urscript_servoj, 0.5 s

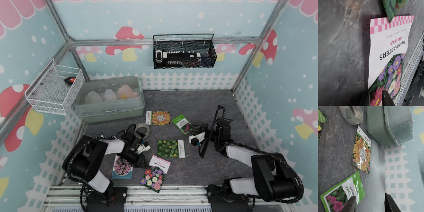R joints 8 78 24 27 -45 -88, 314 -144 130, 53 78 -33, 47 4 88, 33. L joints -22 92 31 -30 51 3, 135 110 17, -30 -72 -63, -26 -57 78, 15. Camera -119 43 881, 63 0 -78, 0 -100 0
servoj([0.1416, 1.3669, 0.4272, 0.4734, -0.7901, -1.5392]) # right
rq_move(168) # right
servoj([-0.3909, 1.6108, 0.5399, -0.5266, 0.8878, 0.0603]) # left
rq_move(215) # left

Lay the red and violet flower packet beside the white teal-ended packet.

rq_move(167) # right
servoj([-0.4079, 1.5841, 0.5331, -0.5443, 0.8370, 0.0344]) # left
rq_move(255) # left
